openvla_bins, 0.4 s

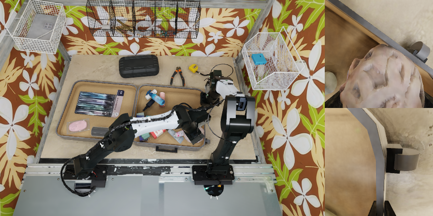R 234 -12 1041, -17 41 90, 98 16 11, 9. L 158 129 948, 34 39 85, 49 71 -52, 88. Camera 958, 2 -47 -88

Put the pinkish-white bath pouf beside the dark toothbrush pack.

128 128 128 128 128 128 13 128 128 129 128 127 128 249
